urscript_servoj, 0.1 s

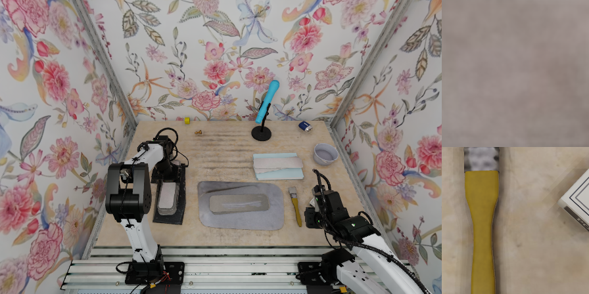R joints 18 38 26 -47 10 17, 185 -274 82, 52 -2 -85, -4 -100 0, 39. L joints 0 109 76 -58 0 -1, 342 304 45, -1 1 -100, 2 -100 -1, 75. Camera -124 67 863, 64 1 -77, 0 -100 -1
servoj([0.3148, 0.6710, 0.4519, -0.8288, 0.1747, 0.3028]) # right
rq_move(146) # right
servoj([0.0042, 1.9034, 1.3289, -1.0053, -0.0016, -0.0185]) # left
rq_move(46) # left

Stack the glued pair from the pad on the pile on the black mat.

rq_move(147) # right
servoj([0.0045, 1.9005, 1.3044, -0.9957, -0.0010, -0.0225]) # left
rq_move(61) # left
